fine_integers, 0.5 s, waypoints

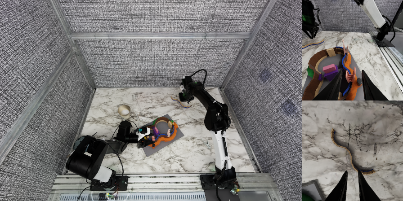R 545 -182 72, 34 5 -94, 15 -99 0, 22. L 219 66 104, 10 -96 -26, -99 -10 1, 43. Camera -127 75 880, 64 -1 -77, -1 -100 0
54522,-18198,7187,-30562,-2323,-5444,2207,21896,6556,10378,14880,-13296,11288,4303

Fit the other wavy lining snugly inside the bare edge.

54548,-18197,7174,-30561,-2322,-5454,2182,21097,10487,11921,16118,-13153,11014,4374
